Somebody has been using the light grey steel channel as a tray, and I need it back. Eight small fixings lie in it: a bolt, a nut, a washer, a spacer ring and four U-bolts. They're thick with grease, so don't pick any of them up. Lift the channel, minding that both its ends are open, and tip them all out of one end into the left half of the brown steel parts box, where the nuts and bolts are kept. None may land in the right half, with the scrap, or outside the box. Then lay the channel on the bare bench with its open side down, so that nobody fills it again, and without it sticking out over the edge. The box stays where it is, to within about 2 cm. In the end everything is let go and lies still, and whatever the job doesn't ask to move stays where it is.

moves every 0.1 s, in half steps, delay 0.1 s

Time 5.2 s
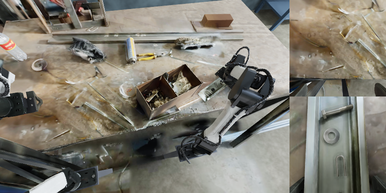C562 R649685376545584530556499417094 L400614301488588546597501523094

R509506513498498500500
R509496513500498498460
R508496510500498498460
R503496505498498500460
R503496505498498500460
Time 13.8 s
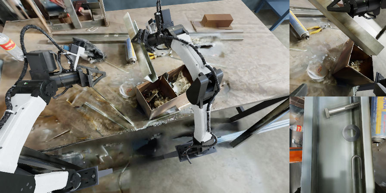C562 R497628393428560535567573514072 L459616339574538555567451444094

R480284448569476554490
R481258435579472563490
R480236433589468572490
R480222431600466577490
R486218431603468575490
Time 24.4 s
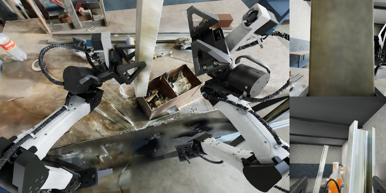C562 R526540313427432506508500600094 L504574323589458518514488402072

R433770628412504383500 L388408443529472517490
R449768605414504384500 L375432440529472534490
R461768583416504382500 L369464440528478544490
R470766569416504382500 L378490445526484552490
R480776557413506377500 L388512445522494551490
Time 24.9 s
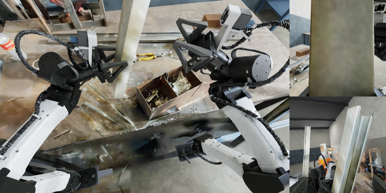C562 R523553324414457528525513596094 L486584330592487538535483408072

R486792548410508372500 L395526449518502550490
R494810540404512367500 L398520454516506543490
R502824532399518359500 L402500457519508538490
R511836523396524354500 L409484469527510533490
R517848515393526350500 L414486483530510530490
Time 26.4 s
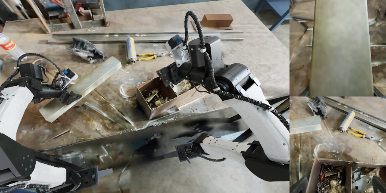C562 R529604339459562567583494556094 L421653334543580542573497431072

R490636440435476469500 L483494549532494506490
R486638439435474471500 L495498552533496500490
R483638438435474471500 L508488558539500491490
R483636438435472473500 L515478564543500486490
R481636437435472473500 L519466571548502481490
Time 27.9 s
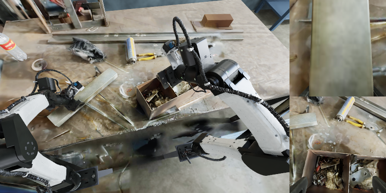C562 R530612339467571562582490556094 L415681336530585543575507435072

R493574436455480491500 L506528460481490493490
R493574438455480491500 L506526460481490493490
R493574438455480491500 L506526460481490493490
R493574438457482491500 L506526460481490493490
R493574438457482491500 L506526460481490493490
R493574438457482491500 L506528460481490493490
R494574441457482491500 L506526460481490493490
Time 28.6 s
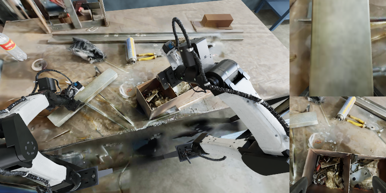C562 R530612339466572561582490557094 L415681336530585543575507435072

R494574441457482491500 L506526460481490493490
R494574441457482491500 L506526460481490493490
R494574441457482491500 L506526460481490493490
R494574441457482491500 L506526460481490493490
R496570443457484491500 L506526460481490493490
R499560446463486493500 L506526460481490493490
R501542453470488497500 L505526462481490493490
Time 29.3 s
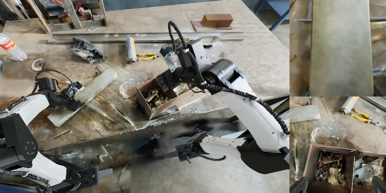C562 R529617337466577555580492560094 L415681336530585543575507435072

R502530457476490498500 L505526462481490493490
R502526459478492499500 L505526462483490494490
R504526460478492499500 L505526462483490494490
R503526462478492499500 L505526462483490494490
R503526462478492499500 L505526462481490493490
R505526462478492499500 L506526460481490493490
R505526462478492499500 L506526460481490493490
R505526462478492499500 L505526462483490494490
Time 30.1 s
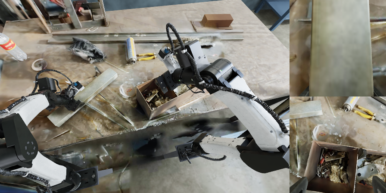C562 R528618336466578552579494561094 L415681336530585543575507435072

R503526462478492497500 L505526462481490493490
R503526462480492497500 L505526462481490493490
R505524462480494497500 L505530462478490497490
R505524464480494497500 L505534462475490502490
R505524464480494497500 L504526468475490502522
R505524464480494497500 L502516474475490500522
R507524465480494497500 L502504476475490500520
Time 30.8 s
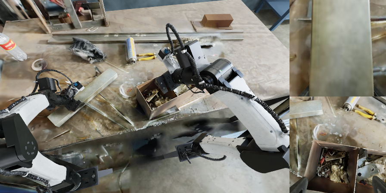C562 R528619336466578552579494561094 L415681336529585543576507435073

R505524464480494499500 L507478487485492492500
R505524464480494499500 L509438496494494490500
R505524464480494497500 L512412493497494489500
R505522464480494499500 L506380485497494489500
R507522465480494499500 L500352477499494489500
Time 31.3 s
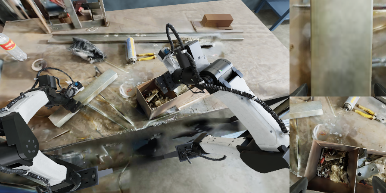C562 R528619336466578552579494561094 L413681334524591534576504436093

R505522464480494499500 L491348469501494488500
R505522464480494499500 L486362457499496487500
R505522464480494499500 L490400450495496486500
R505522464480494499500 L500428452494498484500
R505522464480494499500 L514450462496500484500
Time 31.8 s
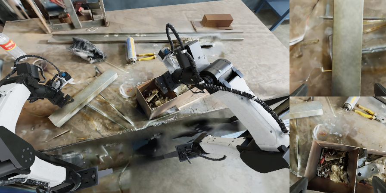C562 R528619336466578552579494561094 L408659333522591536577506437093

R504520466482494498500 L519458474500498485500
R506518468484494498500 L520460484503498486500
R505518470484496498500 L519458490507498487500
R505518472484496498500 L518458492507498487500
R505518472484496498500 L516458494507496487500
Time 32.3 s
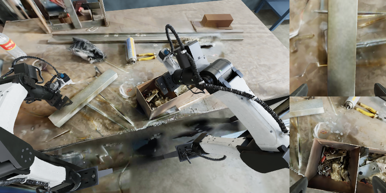C562 R528619335465579550578495562094 L407658329523592531577502436093

R505518472484496498500 L516458494507496487500
R505518472484496498500 L518458494507496487500
R505518472484496498500 L518458494507496487500
R504514476486496499500 L516458494507496487500
R502510482490496500500 L516458494507496487500
R503506488494498500500 L518458494507496487500
R501502494 L516458494509496488500
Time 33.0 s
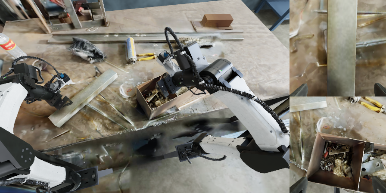C562 R529621332465582545577498564094 L407658329523592530577502436093

R501502496 L516458494509496488500
R501502496 L516458494509496488500
L516458494507496487500
L516460494507496487500
L517464496507496487500
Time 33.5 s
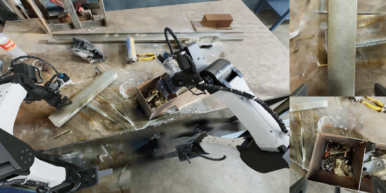C562 R528621331465583544577499564094 L407657329523592531577502436093

L517468498505496487500
L515472498505496487500
L515472498505498487500
L515472498505498487500
L515472498505496487500
L515472500505496487500
L516470500505496487500
L516470500505498487500
L515472500505498487500
L515472500505496487500
L516472500505496487500
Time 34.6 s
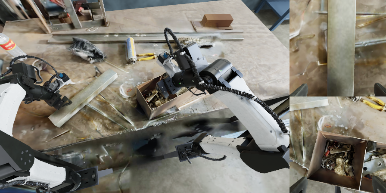C562 R528622331465583543576499565094 L407656328523592531577503436093

L516472500505498487500
L516472500505498487500
L515472500505496487500
L515474500505496487500
L516472500505498487500
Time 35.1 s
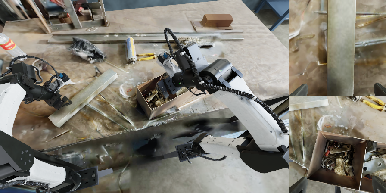C562 R528622331465583543576499565094 L407656328523592531577503436093

L516472500507496487500
L516472500507496487500
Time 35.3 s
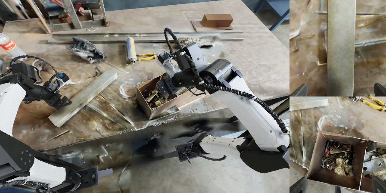C562 R528622331465583543576499565094 L407656328523592531577503436093

done
